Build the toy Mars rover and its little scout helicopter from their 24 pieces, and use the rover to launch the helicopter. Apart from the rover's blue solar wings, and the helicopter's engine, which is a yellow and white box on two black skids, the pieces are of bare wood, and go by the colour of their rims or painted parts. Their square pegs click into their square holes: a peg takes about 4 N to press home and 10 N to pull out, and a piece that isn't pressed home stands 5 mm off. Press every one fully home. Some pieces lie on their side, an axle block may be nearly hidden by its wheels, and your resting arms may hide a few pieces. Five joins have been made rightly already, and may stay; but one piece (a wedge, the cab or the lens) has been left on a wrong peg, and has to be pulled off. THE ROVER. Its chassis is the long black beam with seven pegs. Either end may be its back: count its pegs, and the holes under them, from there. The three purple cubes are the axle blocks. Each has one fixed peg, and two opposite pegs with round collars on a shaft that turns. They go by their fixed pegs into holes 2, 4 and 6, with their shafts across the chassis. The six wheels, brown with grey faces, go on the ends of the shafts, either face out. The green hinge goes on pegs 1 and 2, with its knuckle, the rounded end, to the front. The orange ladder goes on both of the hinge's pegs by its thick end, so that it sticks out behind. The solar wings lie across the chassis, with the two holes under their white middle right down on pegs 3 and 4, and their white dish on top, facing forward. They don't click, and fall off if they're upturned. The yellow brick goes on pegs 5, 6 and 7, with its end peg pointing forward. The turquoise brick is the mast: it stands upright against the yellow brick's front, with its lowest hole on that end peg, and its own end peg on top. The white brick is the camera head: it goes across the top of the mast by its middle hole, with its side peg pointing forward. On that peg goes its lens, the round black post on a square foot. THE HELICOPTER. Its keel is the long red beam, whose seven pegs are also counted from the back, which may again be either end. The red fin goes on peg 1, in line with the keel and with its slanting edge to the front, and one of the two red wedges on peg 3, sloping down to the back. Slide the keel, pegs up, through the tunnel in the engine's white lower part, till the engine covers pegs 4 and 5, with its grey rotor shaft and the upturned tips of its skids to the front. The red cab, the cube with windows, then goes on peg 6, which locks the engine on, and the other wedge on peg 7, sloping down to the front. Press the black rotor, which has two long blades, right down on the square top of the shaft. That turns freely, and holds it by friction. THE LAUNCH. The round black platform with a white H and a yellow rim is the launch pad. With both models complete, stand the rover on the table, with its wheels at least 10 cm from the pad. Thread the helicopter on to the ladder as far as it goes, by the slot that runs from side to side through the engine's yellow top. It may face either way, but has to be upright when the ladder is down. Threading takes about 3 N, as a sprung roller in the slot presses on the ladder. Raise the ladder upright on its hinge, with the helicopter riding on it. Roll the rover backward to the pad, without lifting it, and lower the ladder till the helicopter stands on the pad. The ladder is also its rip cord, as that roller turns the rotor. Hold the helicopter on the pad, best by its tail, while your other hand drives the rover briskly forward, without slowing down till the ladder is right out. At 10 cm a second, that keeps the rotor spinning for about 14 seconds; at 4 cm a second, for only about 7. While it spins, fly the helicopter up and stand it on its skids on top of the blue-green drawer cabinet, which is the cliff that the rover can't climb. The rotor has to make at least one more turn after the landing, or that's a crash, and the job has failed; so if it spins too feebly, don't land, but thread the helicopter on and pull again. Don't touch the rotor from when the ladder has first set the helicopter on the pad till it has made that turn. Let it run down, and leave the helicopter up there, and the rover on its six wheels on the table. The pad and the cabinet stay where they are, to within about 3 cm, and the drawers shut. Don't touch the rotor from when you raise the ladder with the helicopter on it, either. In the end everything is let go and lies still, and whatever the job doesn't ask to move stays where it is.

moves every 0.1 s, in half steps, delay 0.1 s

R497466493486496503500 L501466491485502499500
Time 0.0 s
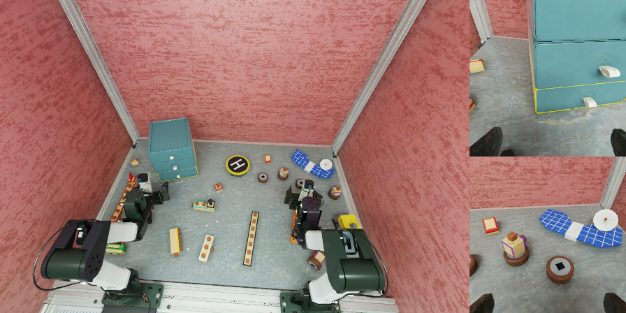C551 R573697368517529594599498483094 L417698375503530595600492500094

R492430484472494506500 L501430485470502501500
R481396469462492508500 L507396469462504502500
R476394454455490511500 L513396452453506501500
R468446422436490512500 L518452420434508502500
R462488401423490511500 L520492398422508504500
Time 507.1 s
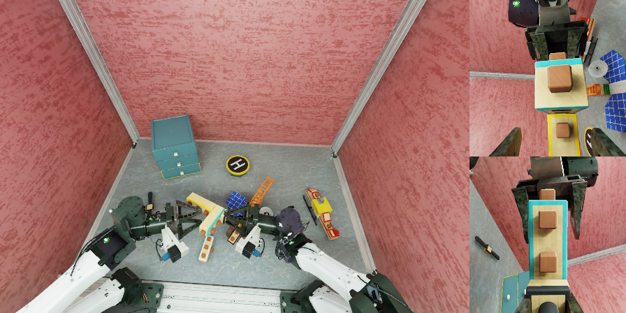C551 R493656318402493516511404524031 L476653316596516524487598484061

R489478498530496499490 L500490494513506495500
R490478497524496501490 L500492494511506496500
R494486496515498501490 L500494494509504495500
R496492495509498501490 L499496496505504496500
R498492494507498502490 L499496498
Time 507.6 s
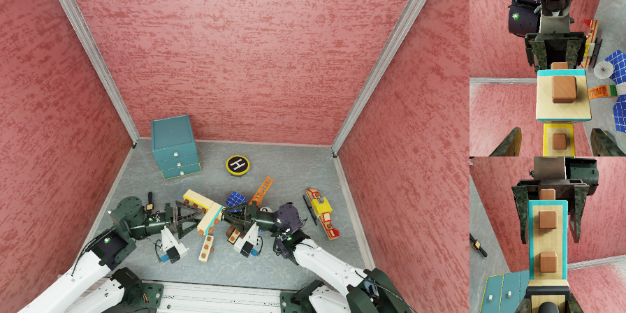C551 R491654319401492514509401511031 L476652316597513522489599490061

R498492494 L500496500
R499490496
R499490496
R499490496
R499492496
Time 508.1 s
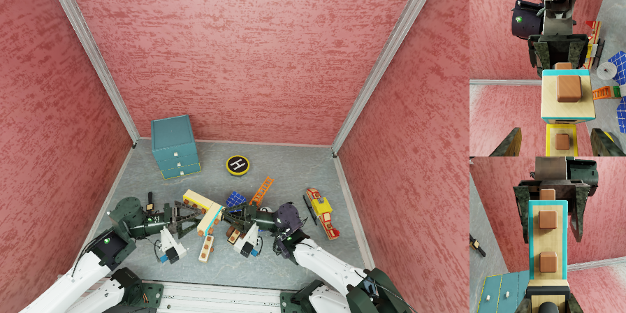C551 R491654319401492513510401509031 L476651315597512521490599492061

R499494496
R499496498
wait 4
L510502503
L519504505500498500500
L525504510
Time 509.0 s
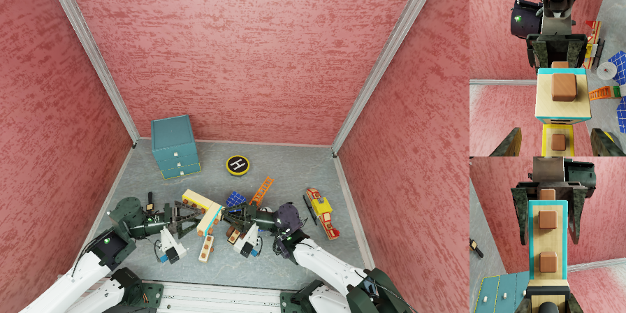C551 R491653319401491513510401508031 L477652315597512521490599492061

L527504515502494499500
L526502518502492499500
L523498515501492497500
L518496514503492497500
L517494515503494497500
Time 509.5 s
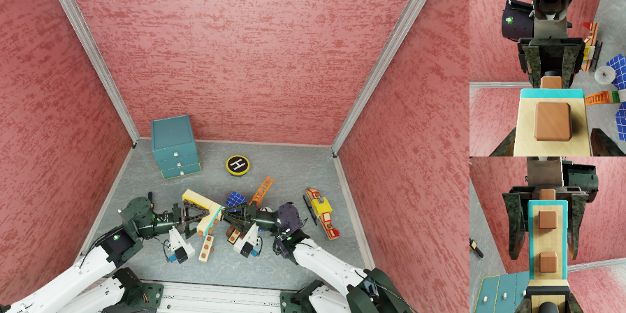C551 R491653319401491513510401508031 L482654316597514521488599490061

L516492513503494497500
L520494512
L514490509
L510488509502496495500
L504484509504496494500
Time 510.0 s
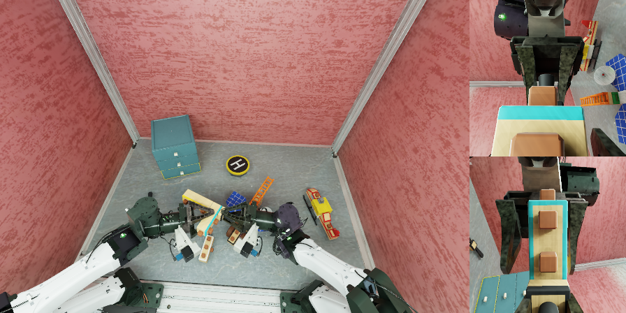C551 R491653319401491513510401508031 L485655317596515522487599490061

L502484506502498495500
L502488506
L502490506
L501490504
L501490504
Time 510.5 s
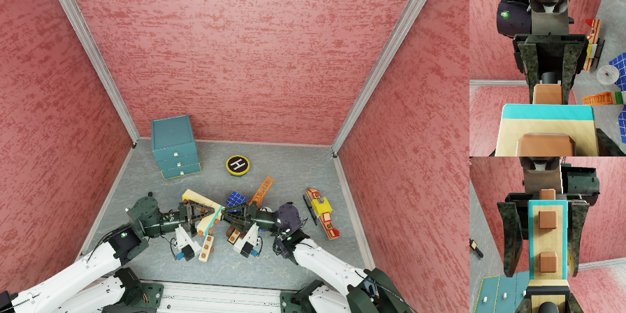C551 R491653319401491513510401508031 L485655318596513523489599490061

L501492502
L501494502
L500494500
L500496500
hold
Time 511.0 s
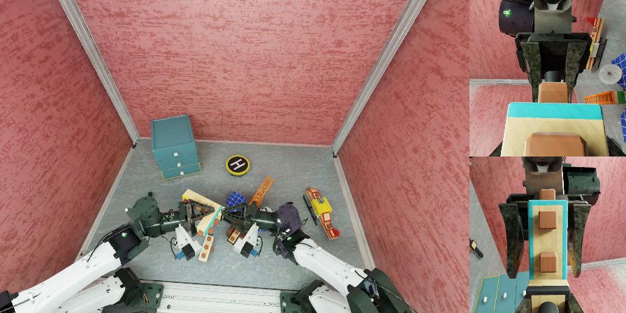C551 R491653319401491513510401508031 L485654318596512523490599491061

hold
L500500500501500502460
L500500500501500502460
L500500500501500502460
L500504500501500502470
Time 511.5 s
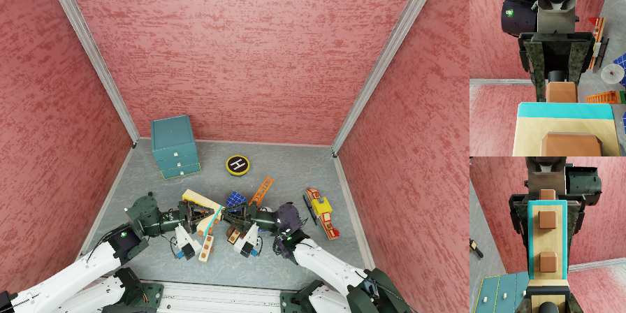C551 R491653319401491513510401508031 L485653318596512524490599491031

L500504500501500502470
L500504500501500502470
hold
hold
hold
L499504498
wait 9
R502500495500498500490 L494500517500490500490
R503500490502496499490 L487498533502482499490
R503500490 L485498534502482499490
R504500483504490500490 L484496543503476501490
R506498476504488500490 L481496550504470500490
R506498470506486500490 L477494558504466500490
R506498470506484500490 L477494558504466500490
R506498470504486500490 L475494563504464500490
R506498470504486500490 L473494568504460500490
R506498470504486500490 L471494574504456500490
R506498470504486500490 L467492581506454500490
R506498470506486500490 L465492587506450500490
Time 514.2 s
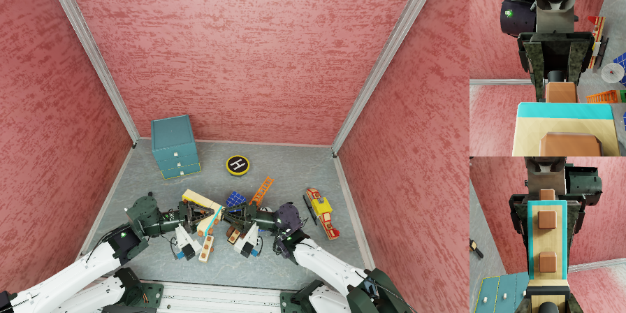C551 R491653319401491512510401508031 L485653318596512524489599492031

R506498470504486500490 L465492587506450500490
R506498470504486500490 L464492585506450500490
R506498470506484500490 L464492585506450500490
R506498470506484500490 L464492585506450500490
R505498468504484500490 L464492585506452500490
R505498468506484500490 L464492585506452500490
R505498468506484500490 L464492585506452500490
R505498468504484500490 L464492585506452500490
R505498468504484500490 L464492585506452500490
R505498468506484500490 L464492585504452500490
R505498468506484500490 L463492583506452500490
R505498468504484500490 L463492583506452500490
R503498469504484500490 L463492583506452500490
R503498469506484500490 L463492583506452500490
R505498468506484500490 L463492583506452500490
R505498468506484500490 L463492583506452500490
R505498468504484500490 L463492583506452500490
R503498469504484500490 L463492583506452500490
R500500500500500500490 L500500500500500500490
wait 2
L497500508
R502500493502496499490 L490498525502486499490
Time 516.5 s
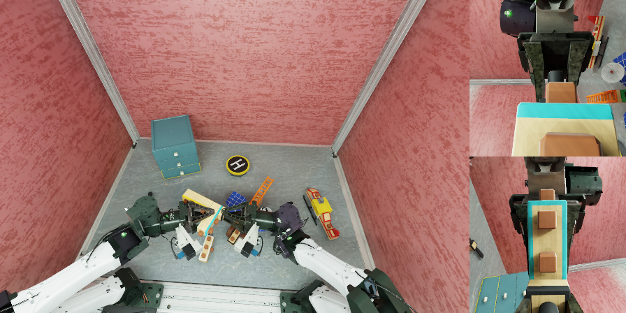C551 R491653319401491512510401508031 L486653318596512524489599492031

R503500486502494499490 L485498538503478501490
R506498476504488500490 L478496554504468500490
R507498469506484500490 L472496567504462500490
R509496462507482502490 L468494577504456500490
R509498462506480500490 L468494577504456500490
R509498462506482500490 L464494585506450500490
R507496463507482502490 L462492590506446500490
R507498463507482502490 L460492595507444502490
R507498463506482500490 L457492600507440502490
R506498461506482500490 L453492606507438502490
R506498461506480500490 L450492609507436502490
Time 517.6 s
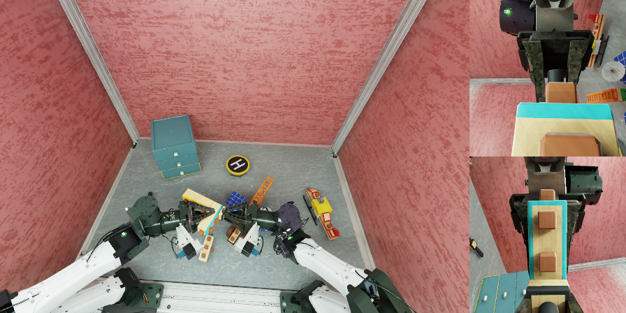C551 R492653319401491513510401508031 L485653321595513530489599492031

R499502458504480500490 L464492578506454500490
R499520487494492496490 L486480536507478495490
R497528503489500494490 L494472517510490492490
R498522511490504495490 L499472509510496492490
R497518514490506495490 L502472506507498491490
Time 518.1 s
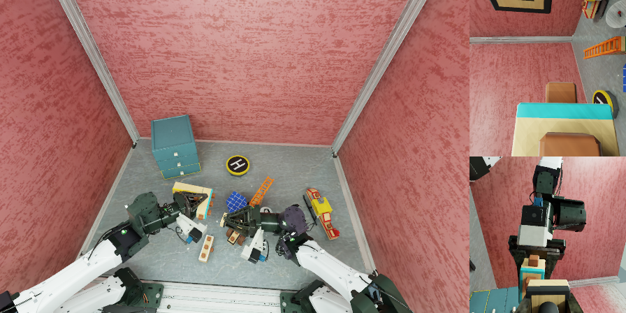C551 R493650312401489501511401502031 L478656334583517553486599489031

R497516514492506497490 L503470503507500491490
R498510511495506498490 L503470503507500491490
R499506509 L504470500507502491490
R500502506 L503472501507502491490
L503476501506502493490
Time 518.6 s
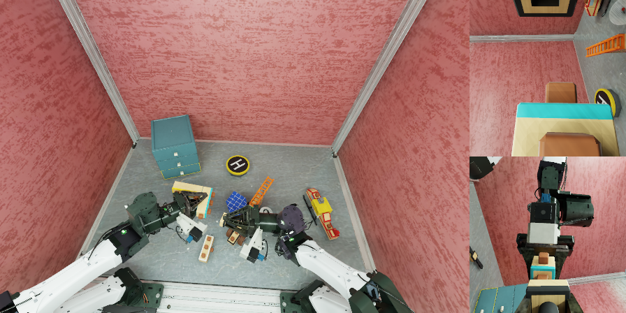C551 R492652314400491503509401506031 L478655334583515554487599491031

L502484499504502494490
L503490497
L503496497
hold
hold
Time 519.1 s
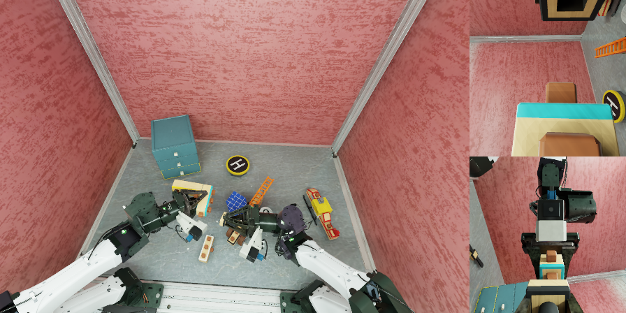C551 R492653314401491504509401506031 L479652334584511554491599494031

hold
hold
L498504501482500505490
L496508501466502507490
L494514502454502509490
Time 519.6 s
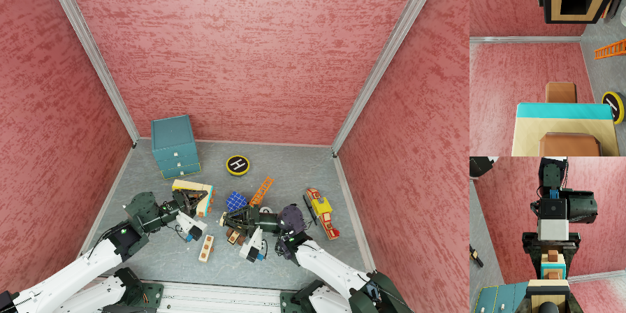C551 R492653314401491504509401506031 L479651334584513552491599491031

L489532500445502513490
L485556499438504518490
L481566496434506519490
L479572495434506517490
L479572489433508515490
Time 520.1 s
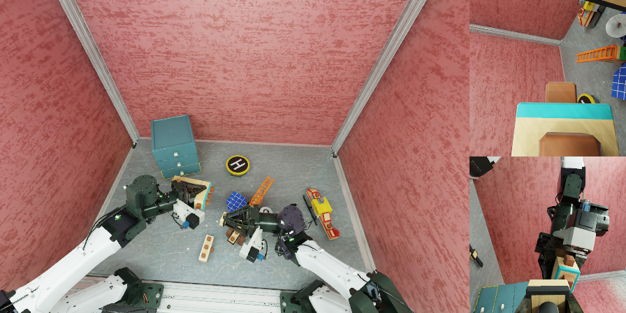C551 R492653314401491504509401506031 L477652338583532546486591461031

L477576485435508515490
L476576483435510515490
L478582481434510513490
L478584481434510513490
L476592477435510510490
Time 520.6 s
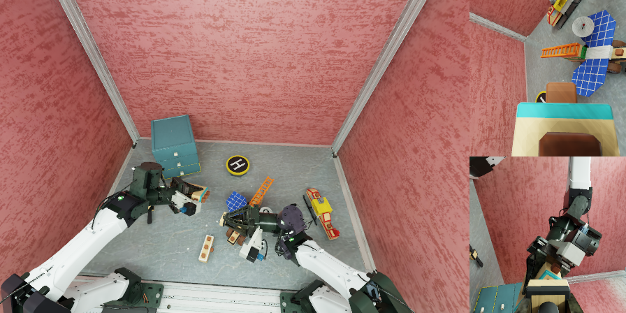C551 R492653314401491504509401506031 L473662340580550532480573435031

L475594475437512509490
L477598473439512509490
L481598473441512508490
L488570468455512505490
L490568468457510504490
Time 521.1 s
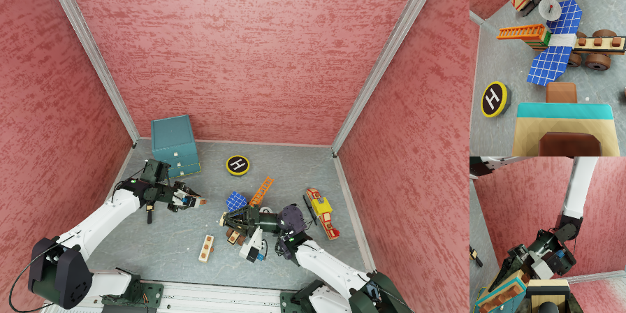C551 R492652314401491504510401505031 L468680342577563511476545414031

L490570468458510501490
L489570472458508501490
L488582470454508503490
L491582467456508502490
L491584467455508500490
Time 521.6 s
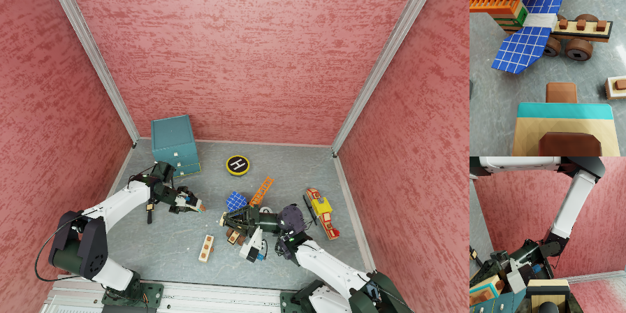C551 R492652314401491504510401505031 L466696343574567495472523407031

L493578466457506500490
L496566467463506499490
L498550468469506497490
L499538470473506496490
L499530470474504495490
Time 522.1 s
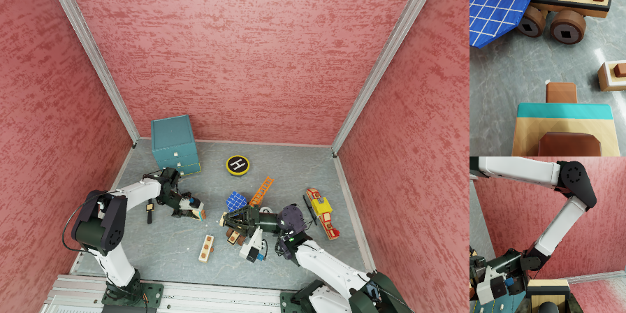C551 R492652314401491504510401505031 L465709342571568484470509405031

L498520468477504496490
L498514467481502495490
L498512468483502494490
L500516466483502494490
L498522462481502495490
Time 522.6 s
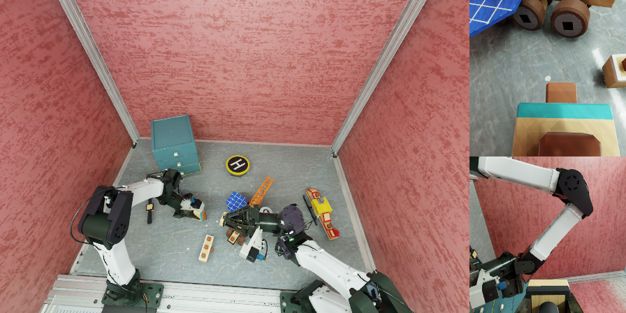C551 R492652314401491504510401505031 L466713343572568483470507405031

L497526458479502495490
L495526455477502496490
L494522451477502496490
L494516451477502496490
L494512451477502496490
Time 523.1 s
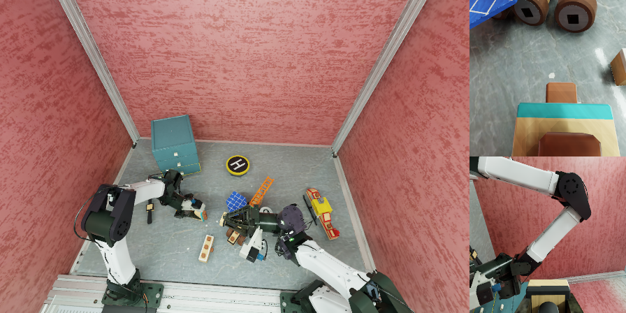C551 R492652314401491504510401505031 L466716344572567484470509405031

L495510453478502498490
L494510451475502497490
L494510451475502497490
L493508453478502498490
L495504465483502500490
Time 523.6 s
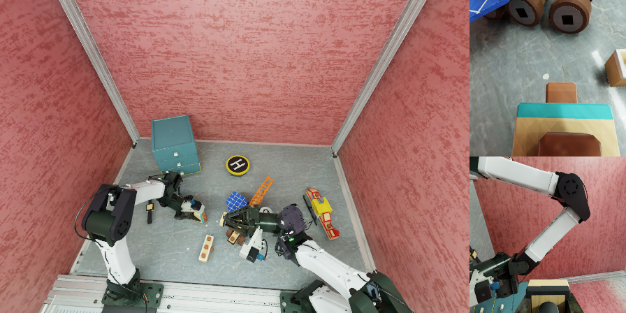C551 R492652314401491504510401505031 L466717342573566481470506405031

L497500475487502501490
L498502484492502501490
L498502490494500502490
L500502496
hold
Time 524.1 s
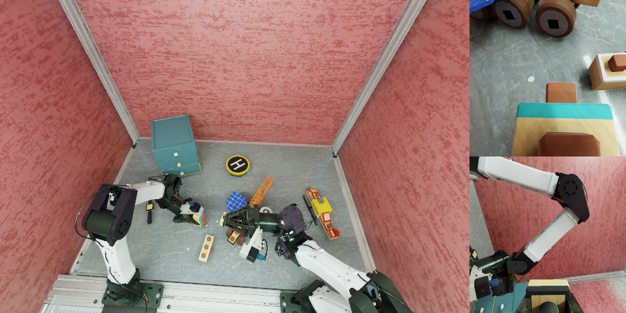C551 R492652314401491504510401505031 L465717339573564476469500405031

hold
L497502499498500501515
L497502499498500501515
L499502498498500501514
hold
L500500504
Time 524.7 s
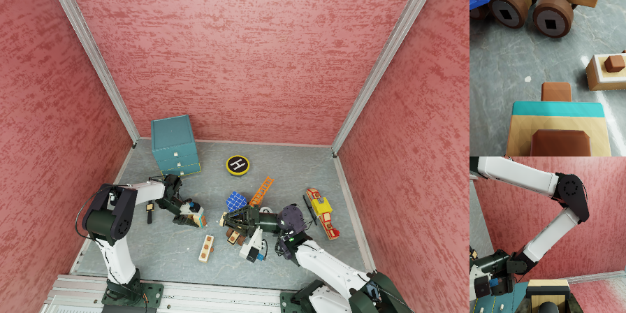C551 R492652314401491504510401505031 L465717338573564475469499405045

L500500506
L500500506
L501500504
L500498506
L500498506
L500498506
L502498506
L502498506
L502498506
L500498506
L500498504
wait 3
R500470500 L493488503503500501505
R500440500 L485476506503500501505
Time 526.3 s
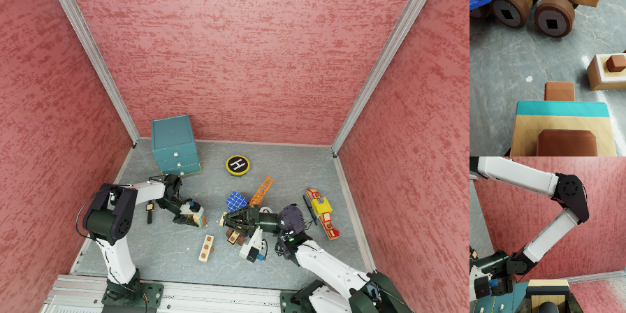C551 R492652314400491504509401506031 L465717338573564476469499405046

R501420497 L479468506
R501442497 L471456507
R500482500492500497490 L467446502
R498512505489500494490 L456440491498488507500
R498512505492500495490 L447438480495472510500
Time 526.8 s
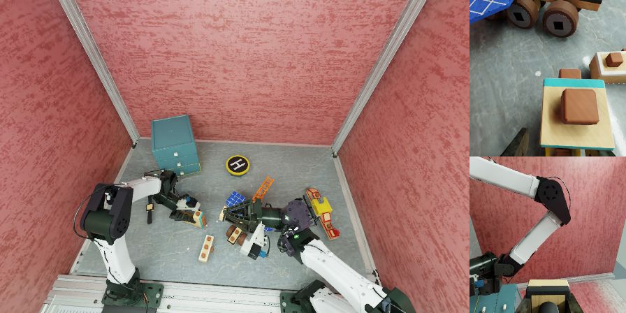C551 R493641313401489503511401503031 L461712342574564477471499404049

R497506503495500498490 L445444463491460516500
R497504503 L447458452486454518500
L460474447482452520500
L467484448483450522500
L475490447485446521500
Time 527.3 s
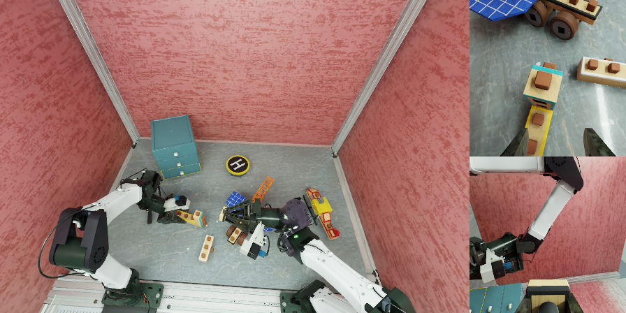C551 R493643314401490504510401505031 L453701335573568493495496400049

L480494450487444522500
R500496500 L486500447486444520500
R500496500 L494504446486444520500
L499510447486440520500
L501512448486438520500
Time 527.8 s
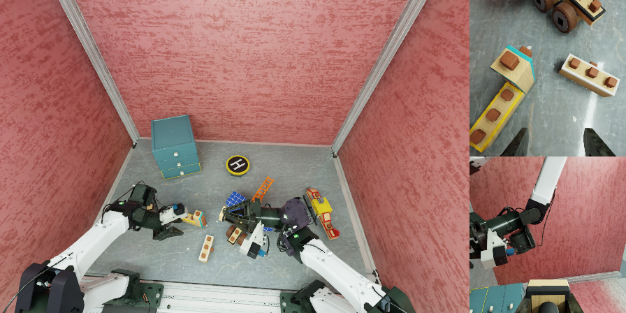C551 R492643314401490504510401506031 L452697322565576509525490404049

L505516453486434520500
L506520459486432520500
L508524465487428522500
L509526473489424521500
L512526480493420522500
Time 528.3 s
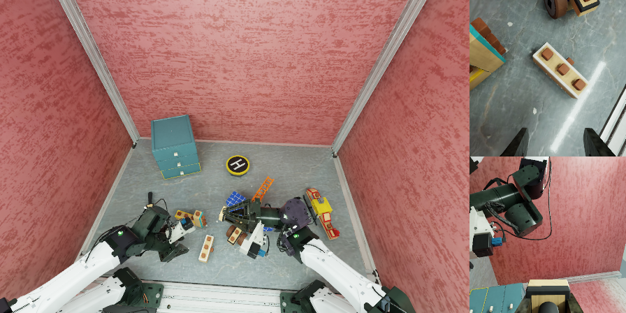C551 R492643314401490504510401506031 L459699306550585516552486416049

L512526487497416520500
L516526496501416519500
L520518507502416516500
L515500522508432505500
L519490527511438502500
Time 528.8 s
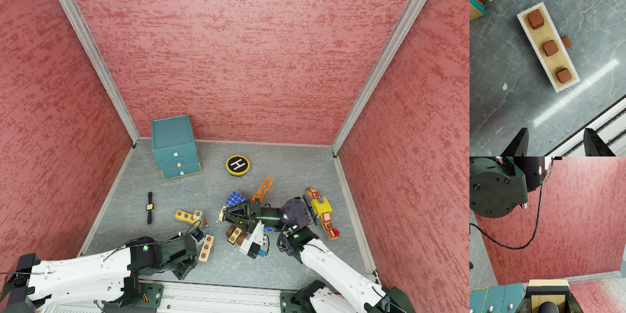C551 R492643314401490504510401506031 L464707297525594522579493440049

L520490524513446499500
L526496518510454505500
L515496518511464502500
L511492522511468502500
L509492522511472502500
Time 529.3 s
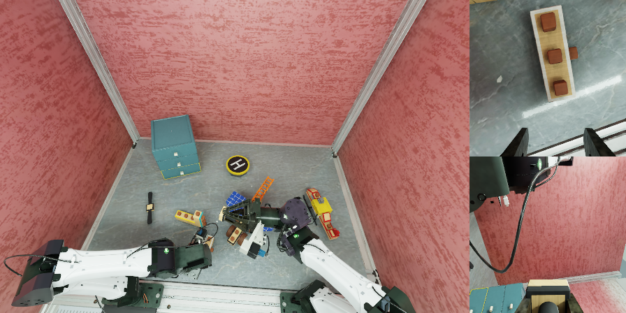C551 R492643314401490504510401506031 L468708297517595526591496458049

L513494523510474503500
L512496521510476505500
L512496519510478505500
L509494518512480504500
L503492518511486502500
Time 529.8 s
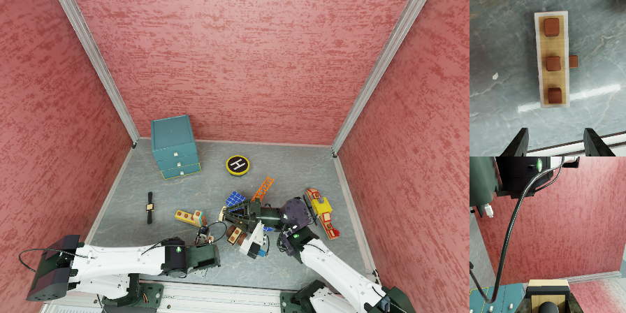C551 R492643314401490504510401506031 L471709298510596527596498471049

L498490518513490501500
L496490519513494501500
L496490519513496501500
L496490519513498501500
L498492516511498502500
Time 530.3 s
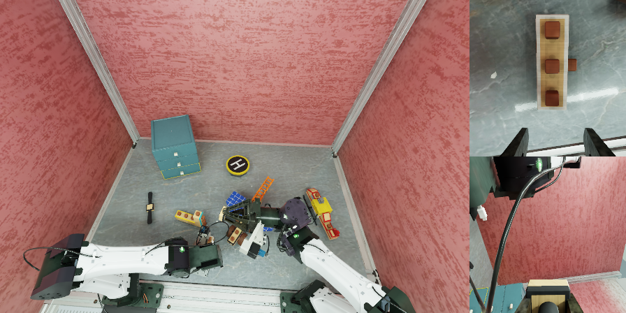C551 R492643314401490504510401506031 L472708299509596528597498475049

L498494511509498501500
L498496507
L500498504
hold
hold
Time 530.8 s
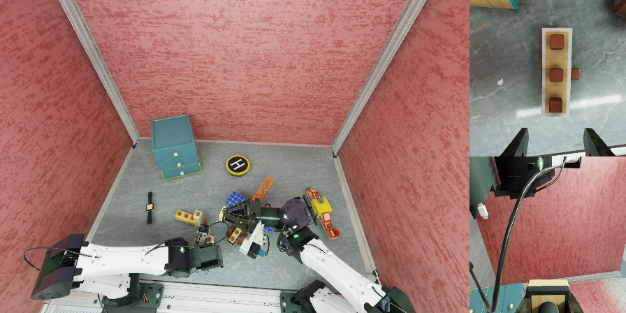C551 R492643314401490504510401506031 L472708301508594533597500476049

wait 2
L502518506
L502534512
L499534509
L497546510
L497546508
L497548508
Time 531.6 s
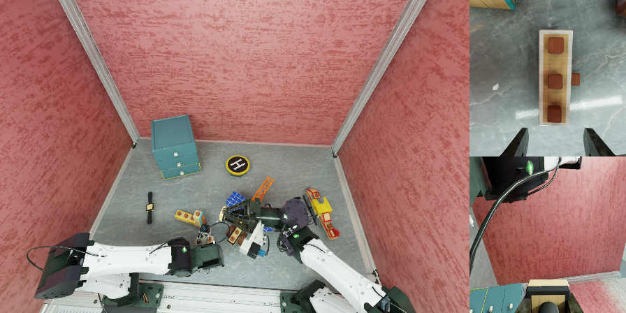C551 R492642314401490504510401506031 L472711302508594533597500476049

L498536505
L500530504
L499530503
L494534502
L492536501
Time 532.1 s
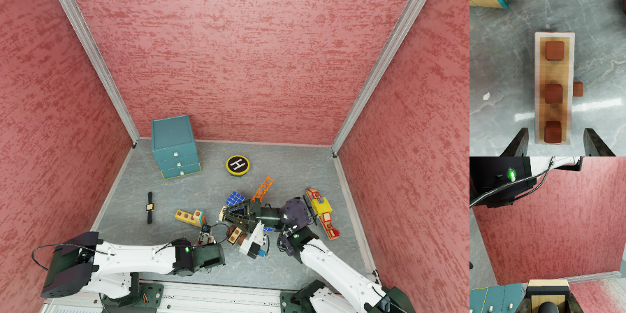C551 R492642314401490504510401506031 L473716303508594534597500476049

L494534502
L494532502
L494526500
L491522499
L490518497
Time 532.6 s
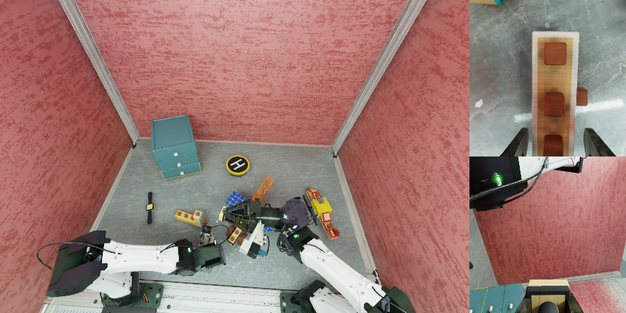C551 R492642314401490504510401506031 L473719304508594534597500476049

L490518497
L488518496
L488518496
L490514495
L496508495
